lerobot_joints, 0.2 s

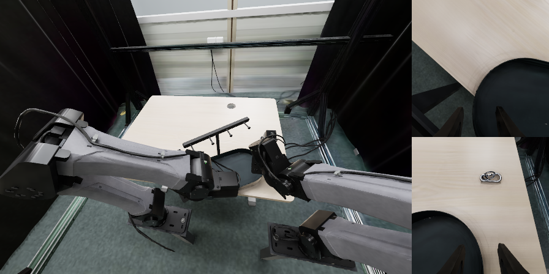R joints 41 65 19 -5 31 30, 247 -119 54, 73 -2 -68, 0 -100 3, 41. L joints -74 72 35 -65 -29 -119, 118 135 57, 42 32 -85, 65 -76 4, 41. Camera -87 -1 556, 63 19 -75, 18 -98 -9
{"right_j1.pos": 41.3, "right_j2.pos": 65.1, "right_j3.pos": 19.4, "right_j4.pos": -5.3, "right_j5.pos": 30.5, "right_j6.pos": 29.6, "right_grip.pos": 44, "left_j1.pos": -74.3, "left_j2.pos": 72.3, "left_j3.pos": 35.5, "left_j4.pos": -65.4, "left_j5.pos": -28.6, "left_j6.pos": -118.6, "left_grip.pos": 45}

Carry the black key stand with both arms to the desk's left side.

{"right_j1.pos": 41.5, "right_j2.pos": 64.9, "right_j3.pos": 19.0, "right_j4.pos": -3.8, "right_j5.pos": 31.9, "right_j6.pos": 30.6, "right_grip.pos": 43, "left_j1.pos": -74.6, "left_j2.pos": 72.5, "left_j3.pos": 35.0, "left_j4.pos": -68.0, "left_j5.pos": -29.3, "left_j6.pos": -119.2, "left_grip.pos": 44}
